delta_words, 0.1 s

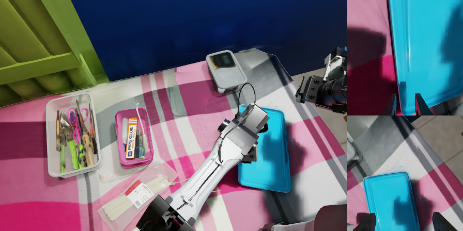R 383 540 295, 12 91 39, 95 1 -31, 70. L 217 704 170, 35 94 -1, 92 -35 -15, 24. Camera 757, 0 91 41, 100 0 0

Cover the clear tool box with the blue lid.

R right 0 L left 2 down 17 near 2 tipnear 1 close 1
